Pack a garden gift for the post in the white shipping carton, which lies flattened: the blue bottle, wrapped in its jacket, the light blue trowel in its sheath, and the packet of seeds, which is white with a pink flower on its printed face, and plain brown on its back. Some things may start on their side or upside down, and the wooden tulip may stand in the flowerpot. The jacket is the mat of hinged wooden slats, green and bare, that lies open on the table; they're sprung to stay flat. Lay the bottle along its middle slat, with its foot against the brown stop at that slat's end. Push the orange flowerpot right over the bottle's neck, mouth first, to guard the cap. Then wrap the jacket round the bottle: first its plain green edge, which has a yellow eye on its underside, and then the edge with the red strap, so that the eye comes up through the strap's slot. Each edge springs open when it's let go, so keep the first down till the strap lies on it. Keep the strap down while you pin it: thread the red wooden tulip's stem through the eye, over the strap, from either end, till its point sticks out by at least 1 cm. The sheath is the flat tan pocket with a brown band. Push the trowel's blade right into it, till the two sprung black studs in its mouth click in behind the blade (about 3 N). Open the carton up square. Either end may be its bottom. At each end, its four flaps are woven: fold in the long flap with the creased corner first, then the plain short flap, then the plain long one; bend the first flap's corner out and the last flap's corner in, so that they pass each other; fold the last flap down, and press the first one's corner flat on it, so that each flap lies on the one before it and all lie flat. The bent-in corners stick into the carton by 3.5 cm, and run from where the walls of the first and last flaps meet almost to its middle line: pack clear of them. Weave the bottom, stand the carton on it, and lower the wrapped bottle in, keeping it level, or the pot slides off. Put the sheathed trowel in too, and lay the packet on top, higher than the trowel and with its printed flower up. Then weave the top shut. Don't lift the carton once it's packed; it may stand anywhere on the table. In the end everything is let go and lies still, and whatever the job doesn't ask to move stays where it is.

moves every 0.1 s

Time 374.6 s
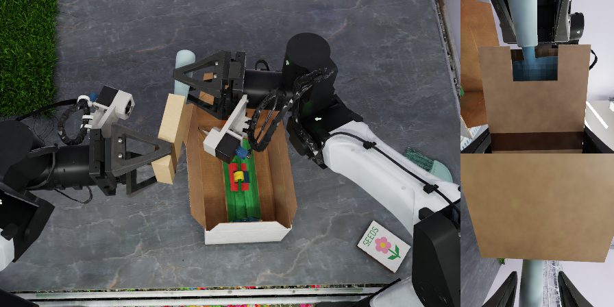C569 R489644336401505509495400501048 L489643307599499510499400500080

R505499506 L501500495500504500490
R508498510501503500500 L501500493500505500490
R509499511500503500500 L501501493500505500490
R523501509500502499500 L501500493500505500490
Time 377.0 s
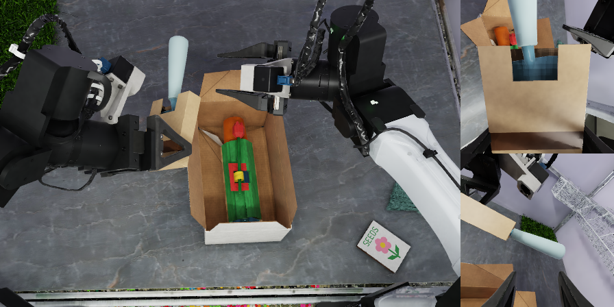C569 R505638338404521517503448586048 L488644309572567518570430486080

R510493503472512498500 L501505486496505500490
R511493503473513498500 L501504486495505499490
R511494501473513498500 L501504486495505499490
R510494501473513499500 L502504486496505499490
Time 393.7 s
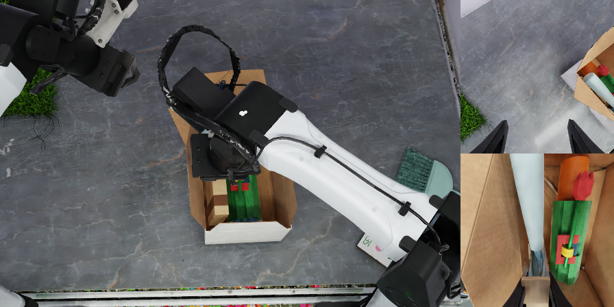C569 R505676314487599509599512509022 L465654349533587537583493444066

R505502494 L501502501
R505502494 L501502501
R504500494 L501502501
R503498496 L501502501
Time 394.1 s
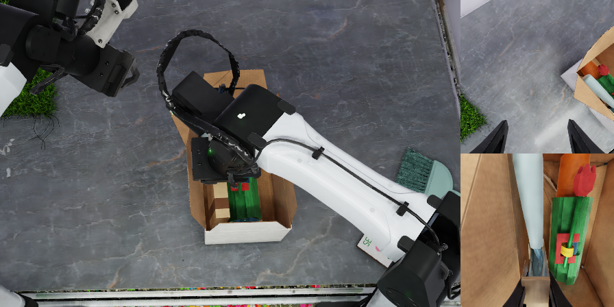C569 R506677313488599508599511509022 L465654349533587537583493444066

R503497498 L501502501
R503497498 L501502501
R502497498 L501502501
R502497498
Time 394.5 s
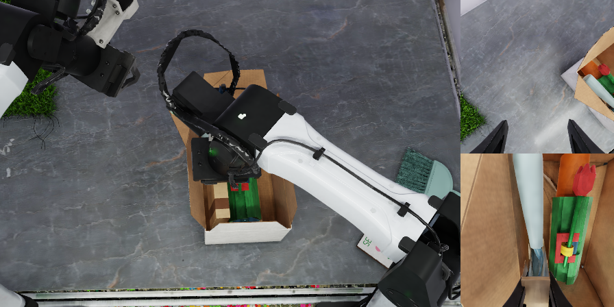C569 R506677313488599508599511509022 L465655349532587537583493444066

R502498498
R503498498
R503498498
R502498499
R502497499
R502497499
R502504499500500501490
R502511499501500502490
R502523500500500500490
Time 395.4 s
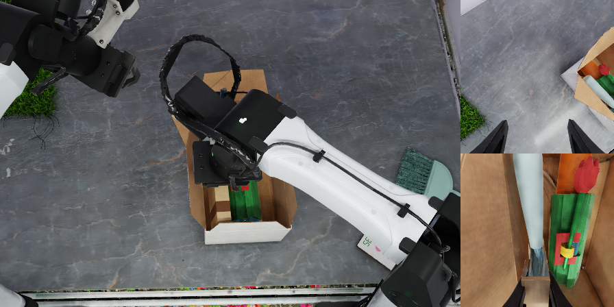C569 R506679312488599508599511509022 L465655349532587537583493444066

R501530501499500499490
R498531503
R498531503499500499490
R498525503
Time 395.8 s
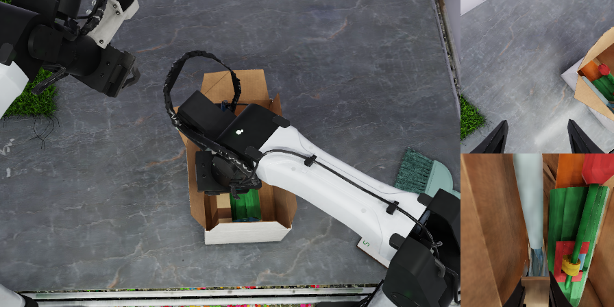C569 R507688311489599507599511509022 L465655349532587537583493444066

R498523504
R499523503
R500520502
R501520501
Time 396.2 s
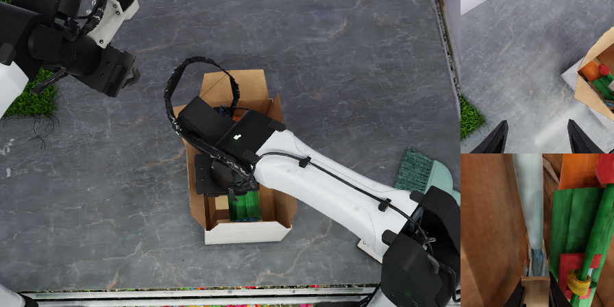C569 R506692312488599508599511509022 L465655349532587537583493444066

R501518501
R502519500
R502517500498500497490
R501509500499500498490
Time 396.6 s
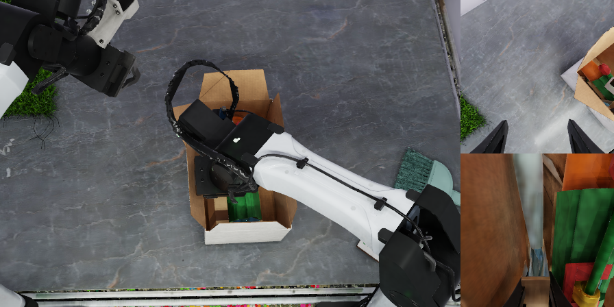C569 R506694312487599508599512509022 L465655349532587537583493444066

R501502500500500499490
R501502500
R502502500
R502502500
R501502500
R502502500
R502502500
R502502500
R502502500
R502502500
R502502500
R501502500
R501502500
R501502500
R501502500500500499514
R501502500500500499511
R501502500500500499510
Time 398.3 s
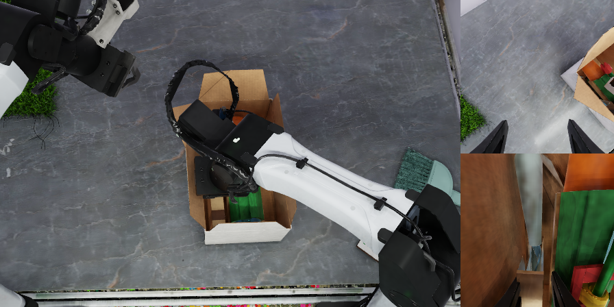C569 R506694312487599508599512509033 L465655349532587537583493444066

R501502500
R501502500
R501502500
R503483499
R506464499501500501500
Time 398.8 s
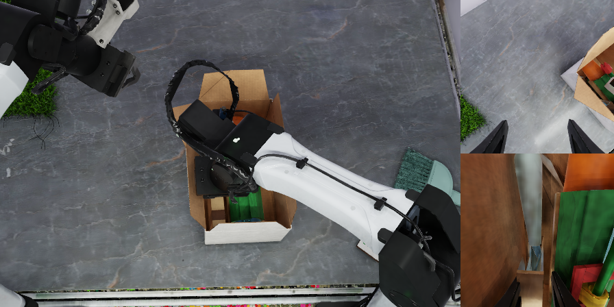C569 R506694312487599508599512509033 L465655349532587537583493444066

R508450497
R510443496
R514440493
R517440491
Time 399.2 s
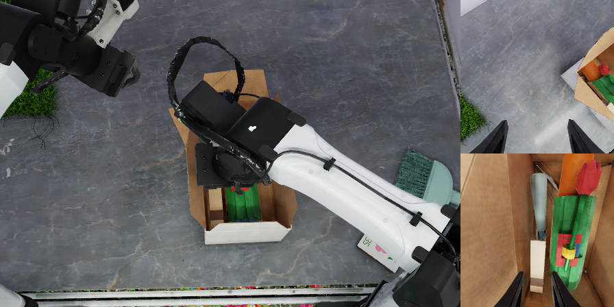C569 R506676312484598512598515510033 L465655349532587537583493444066

R524440486496500497511
R529440483495499498511
R542462478494499496521
R551482477494500495515
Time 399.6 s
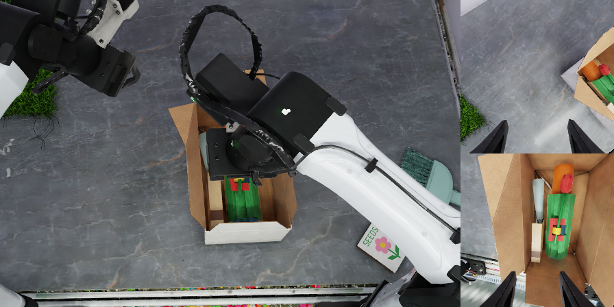C569 R512660309483598511598516511054 L465655349532587537583493444066

R555498476494500495508
R543503481494500495500
R539504489496497497509
R540504496497495498509
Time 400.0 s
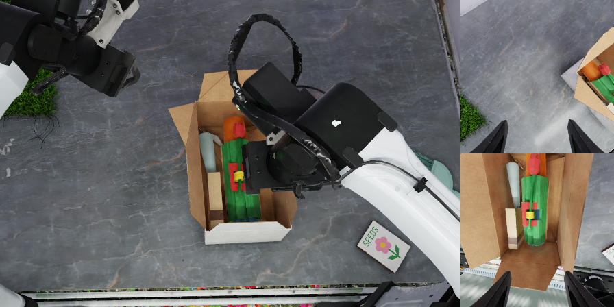C569 R526661305487599508599512510064 L465655349532587537583493444066

R546506498498494498505
R547503502499491498508
R545502504500488498508
R544502505500486498500
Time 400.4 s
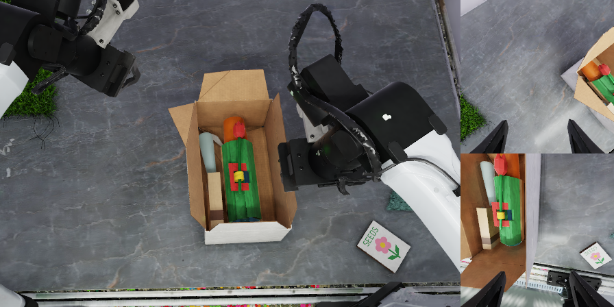C569 R541662307489599508599510514073 L465655349532587537583493444066

R543505506501484498506
R542506506502483498506
R540506507503482499500
R539507504504482499500
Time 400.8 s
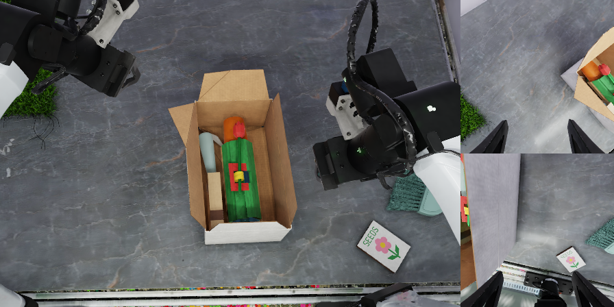C569 R556665310491599509597506525079 L465655349532587537583493444066

R539508501503482499500
R539510497502482499500
R525506497502485500500
R524509495501485500500
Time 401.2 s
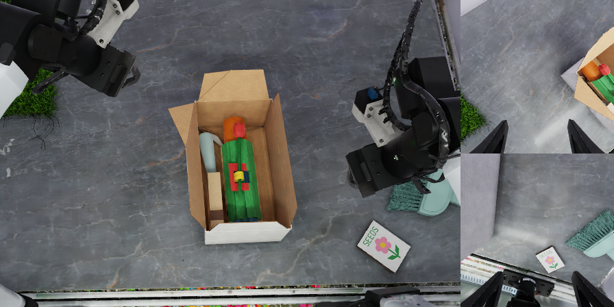C569 R568668310493599509594503534079 L465655349532587537583493444066

R527511492501484500500
R535515490501484500500
R525510492501487500500
R520512490502484500500
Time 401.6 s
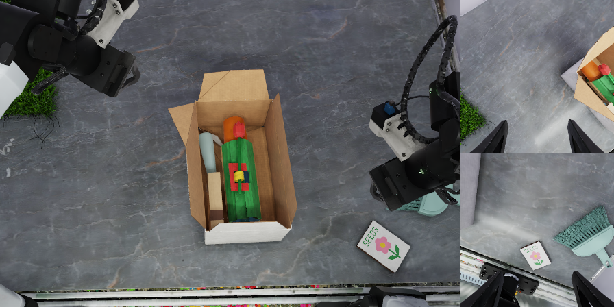C569 R578672307494599509589501546079 L465655349532587537583493444066

R520516487502483500500
R527522481501482500500
R519515487501486500500
R512517486502483501500
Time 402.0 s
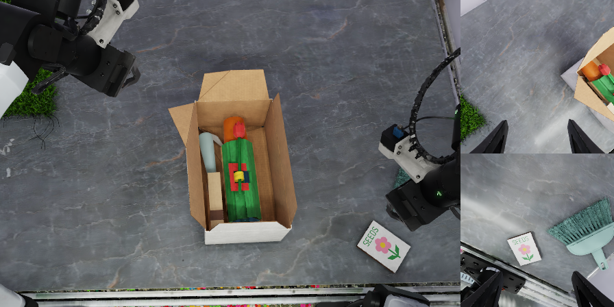C569 R586678302495600508584500555079 L465655349532587537583493444066

R508522483502481501500
R508528477502481501500
R504518485501485501500
R496514490502486501500
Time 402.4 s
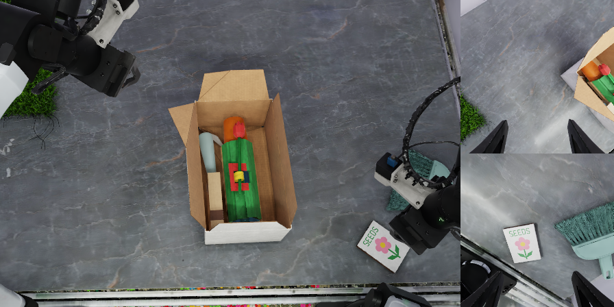C569 R589686295495600507574499567079 L465655349532587537583493444066

R491513493503487502500
R488516489501489502500
R488513489501490502500
R489510492501492503500
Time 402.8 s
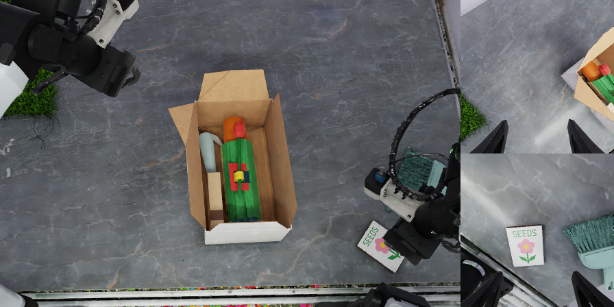C569 R587691292495600509565497576079 L465655349532587537583493444066

R491509494500493503500
R491507494500494503500
R491507494500495503500
R491506494500496503500
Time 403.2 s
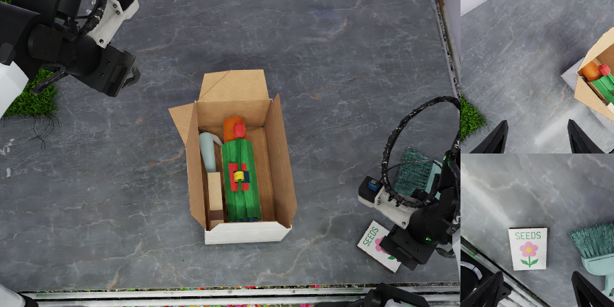C569 R586694291495599509561495579079 L465655349532587537583493444066

R494503494498498503500
R497500495496500502500
R498499495496501502500
R498499496496501502500
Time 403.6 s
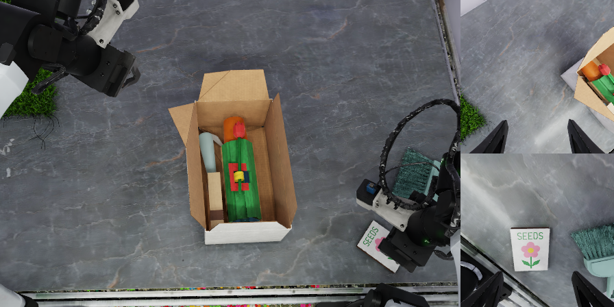C569 R586694290495600509560496580079 L465655349532587537583493444066

R498498496497501502500
R498498496497501502500
R497498496497501502500
R497498496497501502500
R497498496497501502500
R497498496497501503500
R497498497497501503500
R498497497498501502500
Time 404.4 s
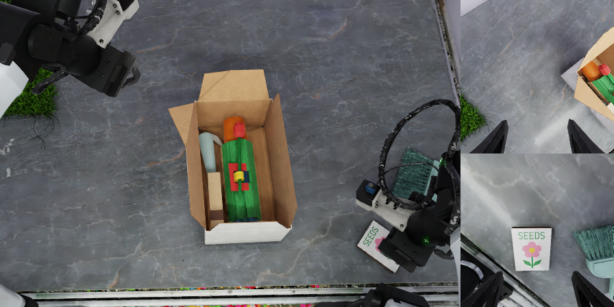C569 R586695290495600507560497580079 L465655349532587537583493444066

R498497498
R498496498
R498496498
R495509497
R493519496
R493521496
R495521499
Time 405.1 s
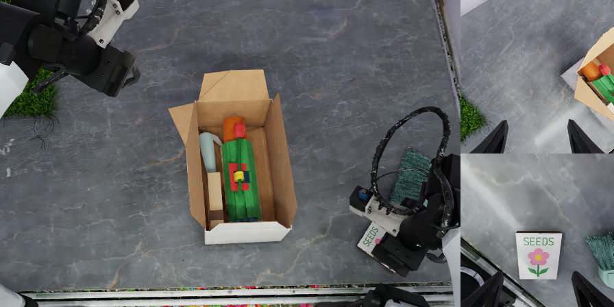C569 R584699288494600505560500580079 L465655349532587537583493444066

R498518504
R498518503
R498517502
R498512502
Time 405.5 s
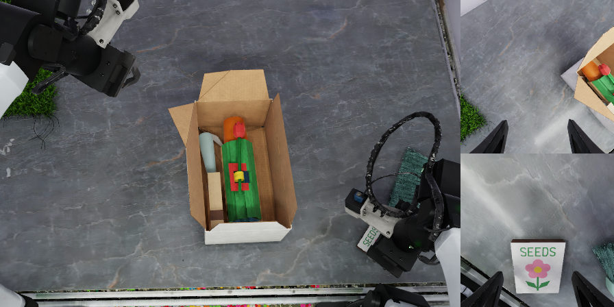C569 R584705289495600506560498580079 L465655349532587537583493444066

R498511502
R498510502
R498511500
R498511500
